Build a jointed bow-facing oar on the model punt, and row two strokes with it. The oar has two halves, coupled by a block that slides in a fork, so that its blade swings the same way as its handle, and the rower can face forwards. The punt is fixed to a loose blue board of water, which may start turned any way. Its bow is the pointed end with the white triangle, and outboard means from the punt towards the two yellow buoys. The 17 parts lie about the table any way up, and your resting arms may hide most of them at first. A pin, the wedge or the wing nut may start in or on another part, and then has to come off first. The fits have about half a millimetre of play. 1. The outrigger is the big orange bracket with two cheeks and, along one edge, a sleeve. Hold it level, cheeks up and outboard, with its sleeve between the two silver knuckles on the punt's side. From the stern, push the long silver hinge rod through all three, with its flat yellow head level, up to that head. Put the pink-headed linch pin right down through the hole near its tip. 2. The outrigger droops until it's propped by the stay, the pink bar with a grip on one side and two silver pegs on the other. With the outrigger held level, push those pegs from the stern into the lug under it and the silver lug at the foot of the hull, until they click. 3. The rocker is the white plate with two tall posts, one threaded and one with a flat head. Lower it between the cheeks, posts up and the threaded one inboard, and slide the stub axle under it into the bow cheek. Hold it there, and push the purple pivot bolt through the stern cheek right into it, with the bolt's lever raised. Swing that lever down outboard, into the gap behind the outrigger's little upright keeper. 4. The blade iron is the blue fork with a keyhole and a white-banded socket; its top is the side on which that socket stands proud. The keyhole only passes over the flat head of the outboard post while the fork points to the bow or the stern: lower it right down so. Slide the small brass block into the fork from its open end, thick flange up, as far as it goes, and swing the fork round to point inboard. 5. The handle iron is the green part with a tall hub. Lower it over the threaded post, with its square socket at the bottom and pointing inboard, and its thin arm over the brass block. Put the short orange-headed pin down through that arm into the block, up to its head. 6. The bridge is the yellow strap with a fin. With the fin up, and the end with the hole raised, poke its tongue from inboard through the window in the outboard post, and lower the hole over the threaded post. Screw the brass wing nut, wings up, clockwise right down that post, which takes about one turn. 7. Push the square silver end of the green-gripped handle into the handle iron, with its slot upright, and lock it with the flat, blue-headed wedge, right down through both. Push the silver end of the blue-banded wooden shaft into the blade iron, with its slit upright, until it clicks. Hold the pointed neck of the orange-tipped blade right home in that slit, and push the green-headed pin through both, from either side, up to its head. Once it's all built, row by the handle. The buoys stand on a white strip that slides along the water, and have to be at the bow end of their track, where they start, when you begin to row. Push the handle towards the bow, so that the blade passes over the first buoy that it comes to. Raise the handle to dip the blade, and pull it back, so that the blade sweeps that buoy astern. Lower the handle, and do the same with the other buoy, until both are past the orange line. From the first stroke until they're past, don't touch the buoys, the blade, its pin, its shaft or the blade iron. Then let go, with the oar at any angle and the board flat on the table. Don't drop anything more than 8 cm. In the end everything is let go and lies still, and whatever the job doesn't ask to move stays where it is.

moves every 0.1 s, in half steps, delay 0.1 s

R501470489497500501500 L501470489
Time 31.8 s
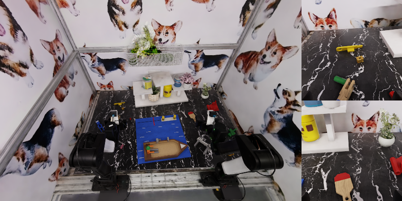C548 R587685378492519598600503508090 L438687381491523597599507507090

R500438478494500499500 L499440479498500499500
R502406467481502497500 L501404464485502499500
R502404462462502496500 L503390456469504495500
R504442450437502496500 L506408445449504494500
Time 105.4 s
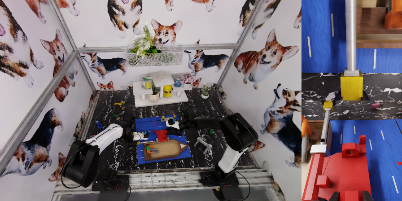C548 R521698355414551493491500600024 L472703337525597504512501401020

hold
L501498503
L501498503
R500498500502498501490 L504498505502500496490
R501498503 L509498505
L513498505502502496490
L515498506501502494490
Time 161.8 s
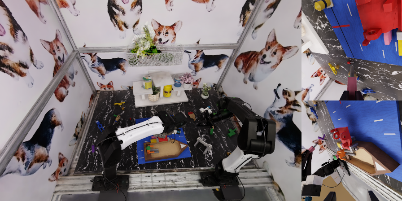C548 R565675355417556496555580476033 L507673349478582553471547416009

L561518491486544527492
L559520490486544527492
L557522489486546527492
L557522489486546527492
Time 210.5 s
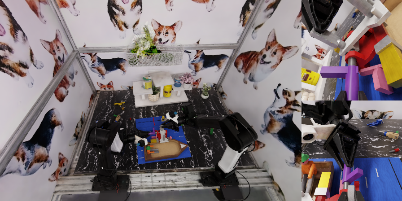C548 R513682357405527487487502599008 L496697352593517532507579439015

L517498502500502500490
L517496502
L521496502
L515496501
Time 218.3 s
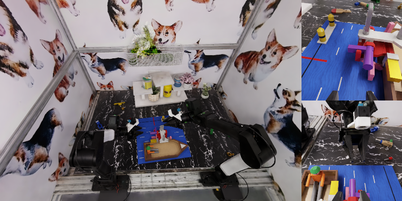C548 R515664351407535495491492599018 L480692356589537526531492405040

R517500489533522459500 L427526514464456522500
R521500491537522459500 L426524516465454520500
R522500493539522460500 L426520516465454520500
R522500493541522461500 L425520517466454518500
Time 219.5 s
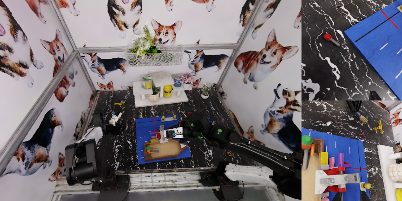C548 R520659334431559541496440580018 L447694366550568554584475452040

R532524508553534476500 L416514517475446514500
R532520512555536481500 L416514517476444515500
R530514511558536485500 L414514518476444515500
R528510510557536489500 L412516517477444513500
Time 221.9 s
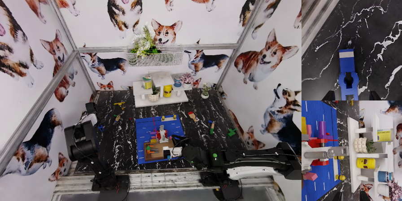C548 R526665330454538580499410543018 L401702378475588541582496558040

L484514510499488511500
L486510509500490509500
L487510507498492508500
L488510505498492508500
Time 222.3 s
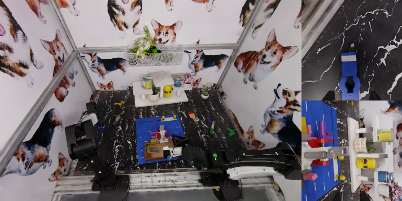C548 R526665330454538580499410543018 L400702379473587541580497560040

L488512505498492508500
L491510504497494505500
L494506503498496504500
L495500502
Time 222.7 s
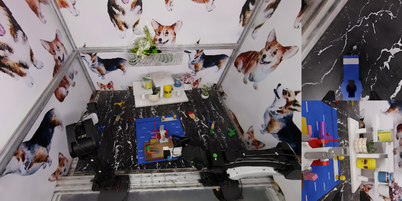C548 R525666330454539580499410543018 L399704379470587539579499562040

hold
hold
hold
hold
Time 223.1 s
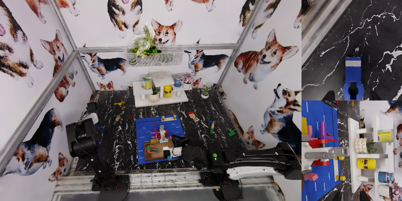C548 R525666330454539580499410543018 L398704380469587539578500562040

L496516507
L492528511
L491536513
L489534512
L491524513
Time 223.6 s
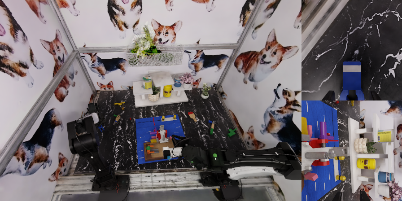C548 R525666330454539580499410543018 L398709381469587538578500562040

L491518513
L493512510
L491512509
L491514509
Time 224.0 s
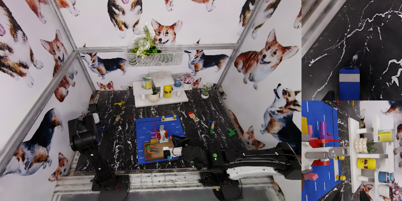C548 R526666330454539580499410543018 L397711383469587539578500562040

L489516508
L490516506
L492510503
L493506501
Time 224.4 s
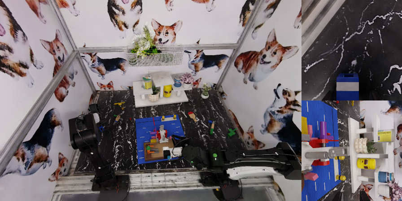C548 R526666330454539580499410543018 L397713384469587539578500562040

L494504499
L495504497
L495504497
L496504498
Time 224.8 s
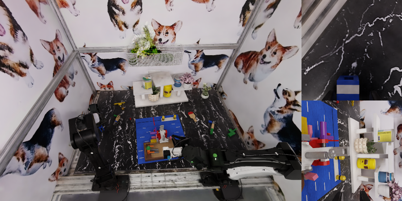C548 R526666330454539580499410543018 L396713384469586539578500562040

L499504497
hold
hold
hold
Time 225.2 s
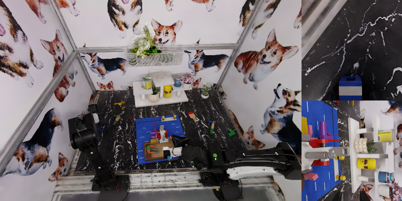C548 R526666330454539580499410543018 L396714384470587539579500562040

L500500500500500500460
L500500500500500500460
L500500500500500500481
L499500497500500500481
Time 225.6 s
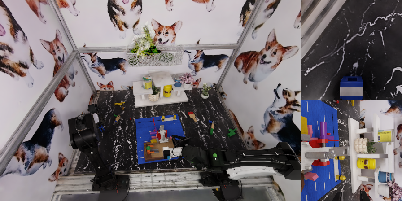C548 R526666330454539580499410543018 L396714384470587539579500561020

L500500500500500500481
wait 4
L501482498
L500466500
L515440497498512499490
L527416496500524500490
L557402489499538502490
L582402486499546502490
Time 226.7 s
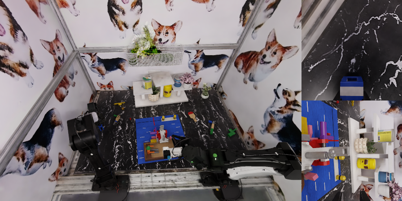C548 R526666330454539580499410543018 L398706383473587541583500556020

L594418479496550500490
L600436478494550499490
L583452476492542498490
L579454474494540499490
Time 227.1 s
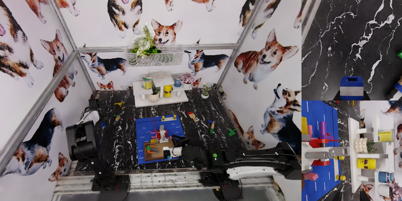C548 R526666330454539580499410543018 L410695382482587545594501535020

L581452475494540499490
L576450479496536498490
L580444481498538499490
L581442479499540497490
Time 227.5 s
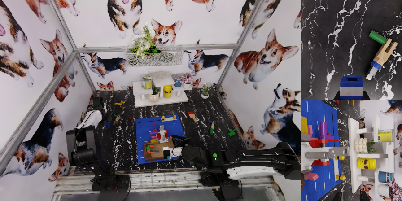C548 R526666330454539580499410543018 L421691380491589545598502518020

L575446478501538498490
L577442477501538498490
L581442475500540500490
L575446478500536500490
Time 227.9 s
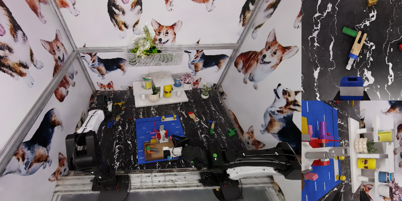C548 R526666330454539580499410543018 L432685378499589545600501499020

L578444476501538498490
L580444472499540497490
L575448474499536497490
L580448472501538498490
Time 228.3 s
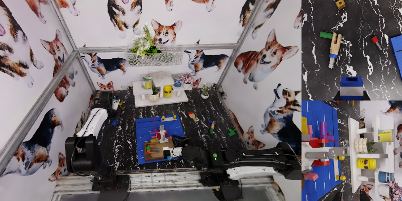C548 R526666330454539580499410543018 L444678376508589544598501480020

L582452468501540498490
L575456469501536498490
L579456469502538496490
L584458469502538496490
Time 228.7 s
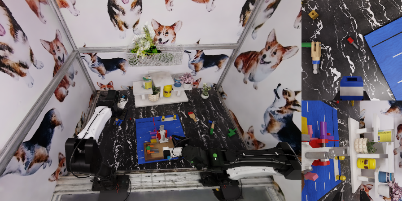C548 R526666330454539580499410543018 L455674374515590541593501463020

L579462469502536496490
L584466469502538496490
L585474468500538496490
L577478470499536497490
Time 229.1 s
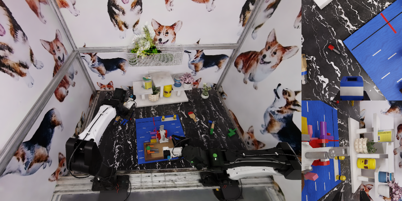C548 R526666330454539580499410543018 L467670371523589539584501446020

L583484471499538497490
L585492472499538497490
L579496474497536496490
L583496471497538496490
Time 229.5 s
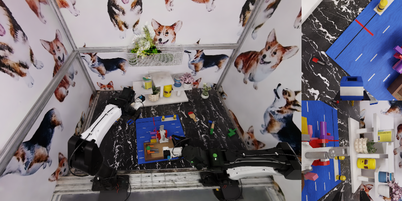C548 R526666330454539580499410543018 L480669368531589534572501431020

L585492475500538496490
L578492476500534496490
L585494472500538496490
L588492474500538496490
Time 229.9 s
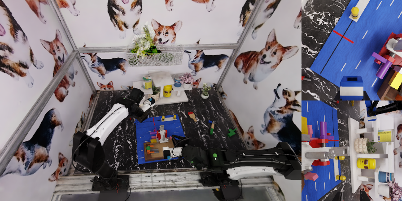C548 R526666330454539580499410543018 L492669365537589528559501419020

L582492477500536496490
L585494475501538494490
L585496472501540494490
L577494473501536494490
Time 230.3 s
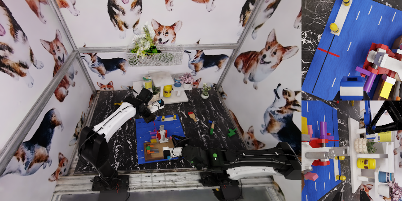C548 R526666330454539580499410543018 L505669363542588522543501410020

L577498475501536494490
L567502476501532494490
L560504480501528494490
L555504481499526493490
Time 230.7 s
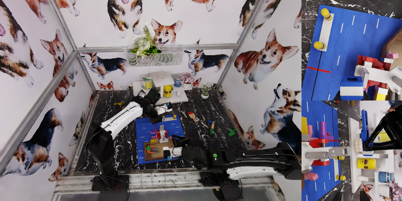C548 R526666330454539580499410543018 L515671360546588515529502404020

L544498485501522494490
L534500486501518494490
L527504487501516494490
L523508487499514493490
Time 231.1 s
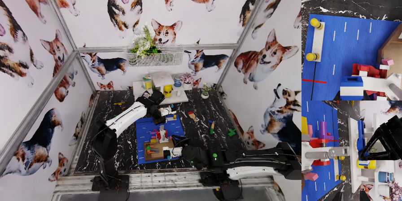C548 R526666330454539580499410543018 L519672359548587512521502402020

L520514488498514495490
L517518484497514496490
L516524483495516497490
L512522481495512497490
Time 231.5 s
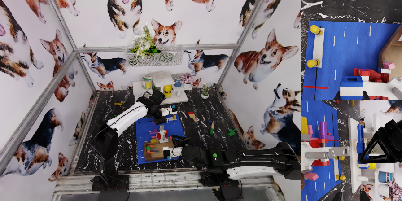C548 R526666330454539580499410543018 L521673360550586512517504402020

L510518481495510497490
L508512481495508497490
L507508483495506497490
L507506483495506497490
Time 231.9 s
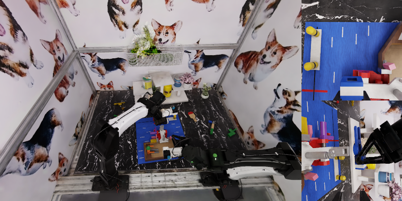C548 R526666330454539580499410543018 L521675360550586510515503401020

L507506483494504499490
L506506485496504500490
L504504488
L500506491
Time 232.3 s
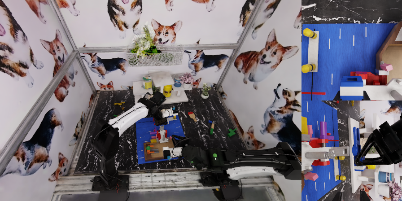C548 R526666330454539580499410543018 L522675358551586508513502401020

L498504495
hold
hold
hold
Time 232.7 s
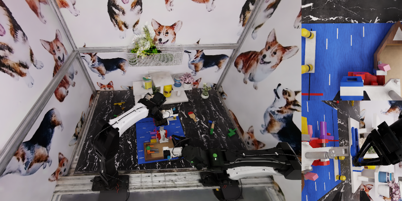C548 R526666330454539580499410543018 L522676358551586507512501401020

L501502498
L502506496
L503510495502500501490
L505512496
L504506500
L505496507505498498490
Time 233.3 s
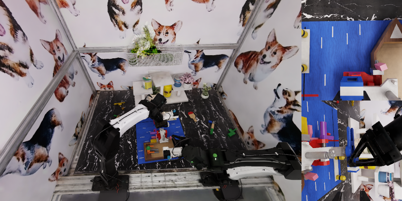C548 R526666330454539580499410543018 L522678356550586506511500401020

L501494507
L501494507
L501494507
L501496507
L501496507
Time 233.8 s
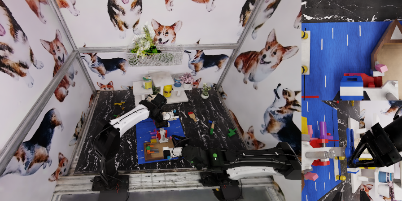C548 R526666330454539580499410543018 L523678356551586506511501401020

L499496506
L498496504
L499496502
L499496502
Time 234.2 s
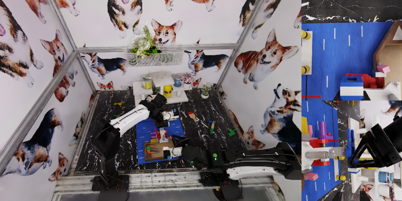C548 R526666330454539580499410543018 L523678357550586507512502401020

L500496500
L500496500
L500496500
L500496500
L500496500
L500496500
L500496500
L496492503
L495488504
L495492506
L495494504
L496494503
L496494503
L496494503
L498494504
L496494503
L496494503
L498494504
L499494502
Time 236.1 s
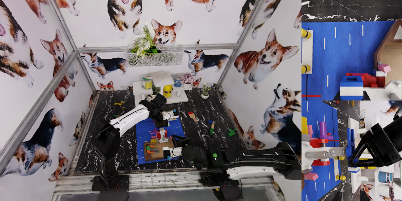C548 R526666330454539580499410543018 L522678357550586508512502401021

L502494501
L503494499
L503496499
hold
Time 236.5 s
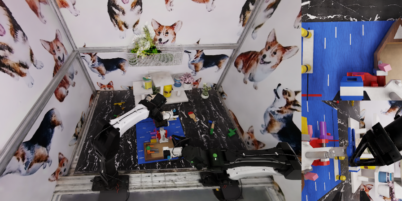C548 R526666330454539580499410543018 L522678357550586507511502401021

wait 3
L502502501
L502504501
L502508501503500499490
L502510501
L502514501
L498518499
L497522496
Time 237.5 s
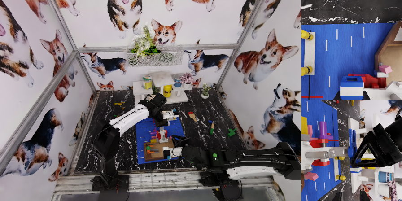C548 R526666330454539580499410543018 L523677358551585508511503401021

L497524496
L499520497
L499516497
L498516499
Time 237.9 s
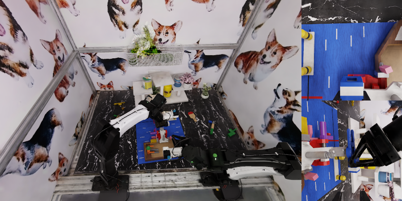C548 R526666330454539580499410543018 L523678358551585508511503401021

L499516497
L499516497
L499516497
L498514499
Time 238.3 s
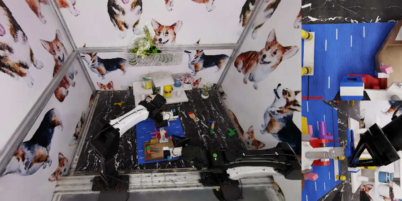C548 R526666330454539580499410543018 L522679357551585508511503401021

L500508500
L500506500
L500506500
L500506500
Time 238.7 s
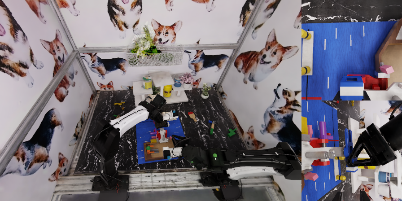C548 R526666330454539580499410543018 L522680357551585509511503401021

L500506500
L500504500
L499506502
L499504502
L500504500
L500504500
L500504500
L500512500
L500520500
L498526499498500504490
L500528500
L502528501
L500528500
